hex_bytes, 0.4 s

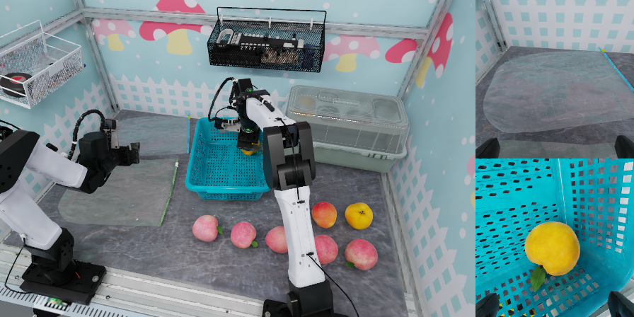R 44 627 774, 5 87 49, 15 -49 86, 92. L -378 625 724, 4 31 95, 100 1 -4, 94. Camera 744, 0 69 73, 100 0 0

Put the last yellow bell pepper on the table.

7EC81C94B80D8507EC101800800800800800800000
